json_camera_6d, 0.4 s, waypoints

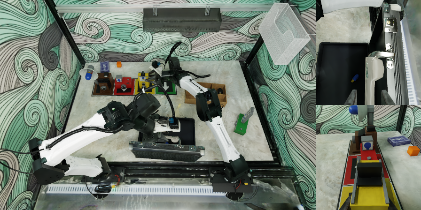R -62 -168 1030, -97 7 25, 7 -85 52, 34. L 28 123 667, 64 44 62, -8 85 -52, 28. Camera 888, -2 -52 -85
{"right": {"position": [-0.062, -0.168, 1.030], "rotation": [-0.247, -0.524, -0.815, 0.070, -0.849, 0.524], "gripper": 0.034}, "left": {"position": [0.028, 0.123, 0.667], "rotation": [0.760, -0.282, -0.585, -0.083, 0.851, -0.519], "gripper": 0.028}}

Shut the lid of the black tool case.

{"right": {"position": [-0.061, -0.166, 1.032], "rotation": [-0.256, -0.534, -0.806, 0.078, -0.843, 0.533], "gripper": 0.073}, "left": {"position": [0.028, 0.123, 0.666], "rotation": [0.759, -0.282, -0.587, -0.084, 0.852, -0.517], "gripper": 0.000}}
